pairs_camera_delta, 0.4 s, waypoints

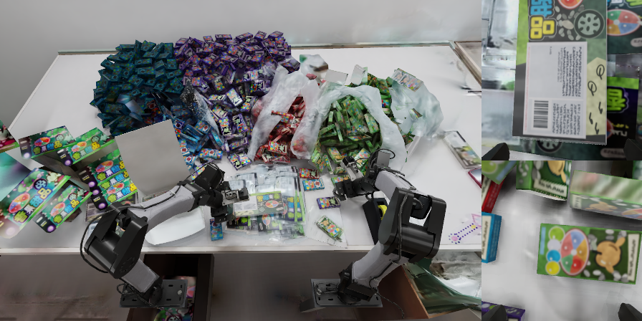R 409 112 978, -14 23 96, 96 -21 19, 91. L -32 165 922, 53 34 78, 12 88 -46, 91. Camera 917, -3 -56 -83

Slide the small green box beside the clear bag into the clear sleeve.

R: position x=+11 y=-30 z=+3 rotation rx=+5.1 ry=+2.4 rz=+0.2 grip=+1 | L: position x=+18 y=-5 z=+2 rotation rx=+0.6 ry=+6.7 rz=+2.7 grip=+1
